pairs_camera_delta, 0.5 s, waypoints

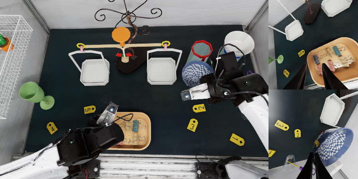R 268 -5 710, -4 -1 100, -28 -96 -2, 4. L -108 117 717, 11 -32 94, 89 46 5, 36. Camera 876, -7 -39 -92

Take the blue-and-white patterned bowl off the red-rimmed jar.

R: position x=-26 y=+77 z=+9 rotation rx=-1.2 ry=-10.2 rz=-15.4 grip=-4 | L: position x=+37 y=+83 z=-26 rotation rx=-14.7 ry=+7.8 rz=-12.4 grip=+1
